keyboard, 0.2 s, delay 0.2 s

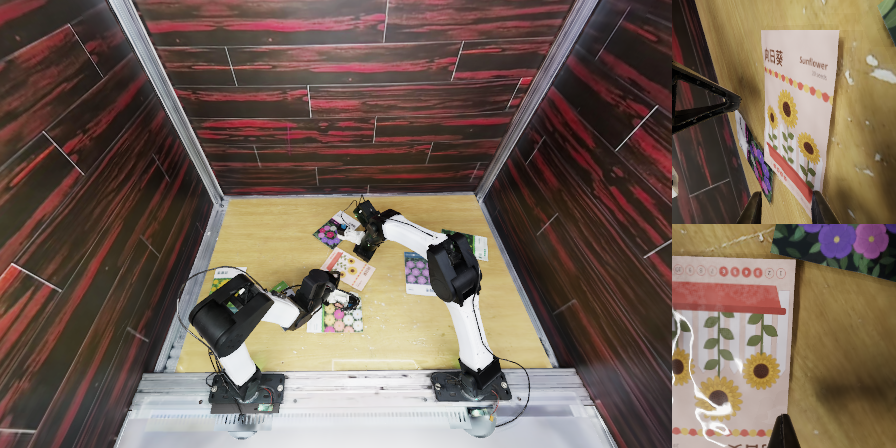R 72 845 537, -27 95 13, 49 2 87, 0. L -12 840 442, 45 52 73, -28 86 -43, 31. Camera 892, -1 78 63, 100 2 0

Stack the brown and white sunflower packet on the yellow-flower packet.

R> r1 L> d1
